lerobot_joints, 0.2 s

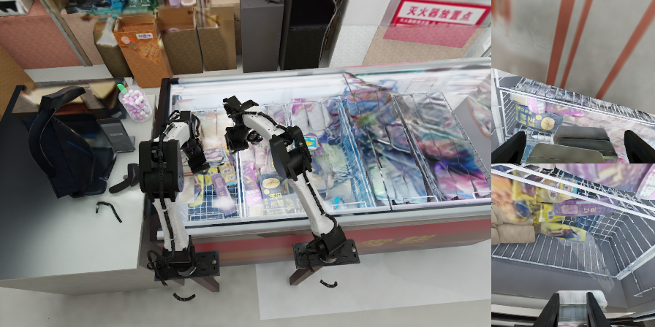R joints 28 146 126 -63 -20 103, 430 62 12, -6 35 -93, -96 -26 -4, 26. L joints -3 118 80 -51 8 -111, 379 183 16, 2 -14 -99, 95 30 -3, 93. Camera -165 35 956, 49 -3 -87, -8 -100 -2
{"right_j1.pos": 28.2, "right_j2.pos": 145.8, "right_j3.pos": 125.9, "right_j4.pos": -63.1, "right_j5.pos": -19.6, "right_j6.pos": 103.4, "right_grip.pos": 27, "left_j1.pos": -3.3, "left_j2.pos": 117.7, "left_j3.pos": 80.3, "left_j4.pos": -51.0, "left_j5.pos": 8.1, "left_j6.pos": -111.2, "left_grip.pos": 99}

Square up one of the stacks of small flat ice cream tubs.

{"right_j1.pos": 28.2, "right_j2.pos": 145.8, "right_j3.pos": 125.9, "right_j4.pos": -63.1, "right_j5.pos": -19.6, "right_j6.pos": 103.4, "right_grip.pos": 28, "left_j1.pos": 5.0, "left_j2.pos": 112.3, "left_j3.pos": 76.8, "left_j4.pos": -49.3, "left_j5.pos": 17.2, "left_j6.pos": -100.7, "left_grip.pos": 100}
